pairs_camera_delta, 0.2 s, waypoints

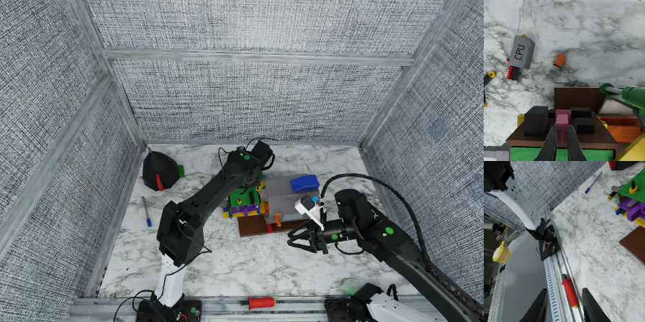R 142 220 659, -91 28 31, 25 -24 94, 35. L 2 80 867, -9 25 96, 99 -9 12, 11. Camera 900, 3 -63 -78

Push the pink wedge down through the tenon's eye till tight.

R: position x=+0 y=+0 z=+0 grip=+1 | L: position x=+0 y=+0 z=+0 rotation rx=+0.1 ry=+0.1 rz=+0.0 grip=-5
